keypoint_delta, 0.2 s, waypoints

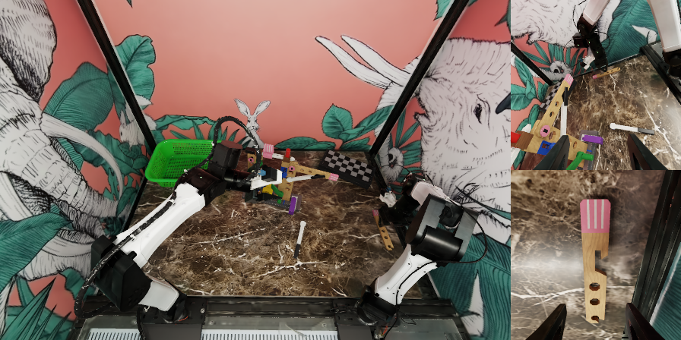R 531 823 413, 2 100 0, 100 -2 1, 56. L 70 549 390, 92 38 7, -7 34 -94, 55. Camera 879, 1 77 64, 100 -1 0

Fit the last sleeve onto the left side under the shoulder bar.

R500507501496501500505500499 L500500500500501496501498505
